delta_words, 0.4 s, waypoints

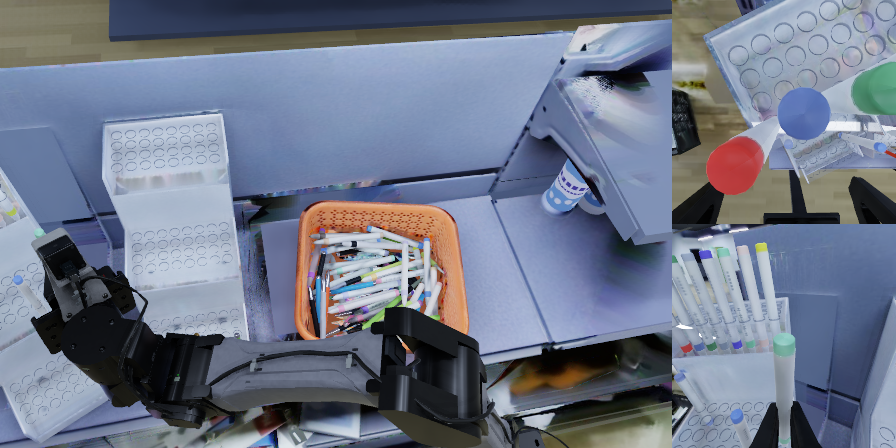R -270 629 314, -64 9 76, 76 8 64, 10. L -414 591 266, -7 90 43, 98 -1 20, 92. Camera 893, 8 85 52, 100 -9 0

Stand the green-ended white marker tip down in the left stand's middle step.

R left 9 down 42 near 3 tipnear 1 ccw 1 tipright 4 close 10 L right 0
